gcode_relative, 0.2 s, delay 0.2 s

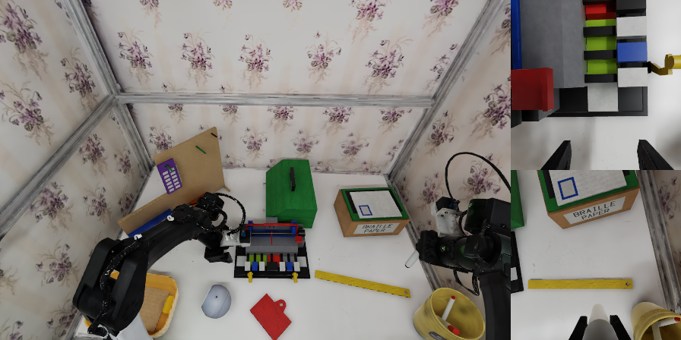R 245 -382 281, 51 -4 -86, -18 -98 -6, 15. L 309 123 78, 2 -44 -90, -100 -2 -1, 53. Camera -55 17 851, 69 4 -72, 5 -100 -1

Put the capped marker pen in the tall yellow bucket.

T1 G91 G1 X-26.2 Y-28.5 Z-0.4 A-1.3 B-2.0 C-10.6 S0.0
T2 G91 G1 X0.0 Y0.0 Z0.0 A0.0 B0.0 C0.0 S53.8
